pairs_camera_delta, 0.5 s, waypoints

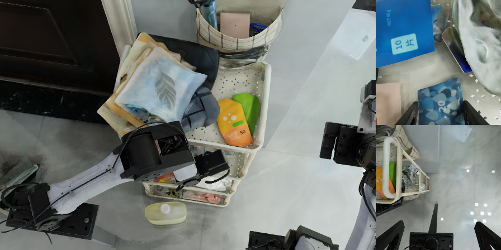R 311 28 826, 7 -14 99, 99 15 -4, 94. L 22 89 1325, 6 -21 97, 99 16 -3, 59. Camera 1299, 0 -32 -95

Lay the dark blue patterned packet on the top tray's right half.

R: position x=+0 y=+0 z=+0 rotation rx=+0.0 ry=+0.0 rz=+0.0 grip=+1 | L: position x=+15 y=-9 z=-52 rotation rx=+7.3 ry=+2.4 rz=+2.2 grip=-3
